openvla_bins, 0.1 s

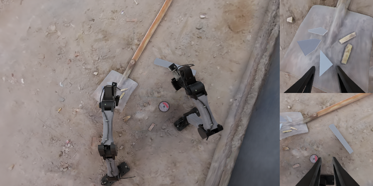R 208 -89 1233, -30 -27 91, 80 -60 8, 30. L -188 31 1387, -5 -15 99, 97 21 8, 55. Camera 1484, 0 -13 -99

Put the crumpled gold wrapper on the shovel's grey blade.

128 128 128 128 128 128 84 132 135 120 130 134 137 154
